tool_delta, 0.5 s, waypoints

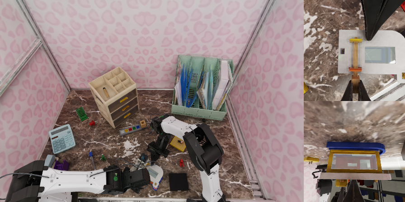R -4 834 287, -37 73 -57, 84 1 -54, 0. L -70 828 224, 26 88 40, 84 0 -54, 11. Camera 912, -1 77 63, 100 1 0

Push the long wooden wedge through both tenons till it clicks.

R523509517494506500500 L509501505500501499489
